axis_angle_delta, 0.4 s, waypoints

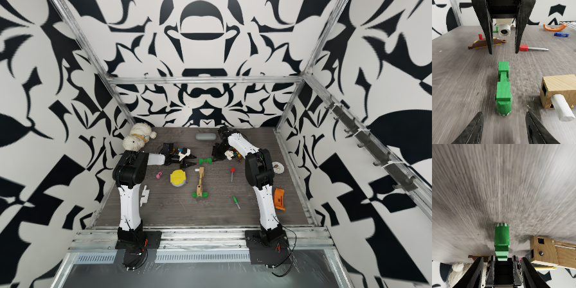R 426 -50 65, -2 49 -87, -100 -4 0, 43. L 421 75 38, 4 -97 -25, -100 -4 -1, 46. Camera -54 -57 801, 63 -1 -78, -1 -100 1

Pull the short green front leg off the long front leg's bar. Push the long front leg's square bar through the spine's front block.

right position: 0.0 2.0 -3.3; rotation: 0.58 -0.62 0.52 0.9; gripper: 4.3
left position: 0.4 -3.3 -1.1; rotation: 0.73 0.41 0.55 1.0; gripper: 4.6
